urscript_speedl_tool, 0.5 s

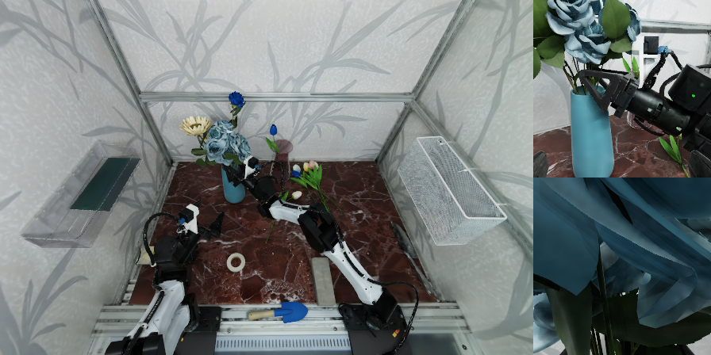R -140 634 611, -68 -42 60, 60 17 79, 56. L -190 641 392, 45 -11 89, 89 0 -45, 95. Camera 882, 0 77 64, 100 0 0

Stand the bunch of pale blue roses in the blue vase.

speedl(in_tool([-0.002, -0.001, -0.001, 0.00, 0.00, 0.01]), a=5) # right
rq_move(71) # right
speedl(in_tool([0.000, 0.000, 0.000, 0.00, 0.00, 0.00]), a=5) # left
rq_move(1) # left
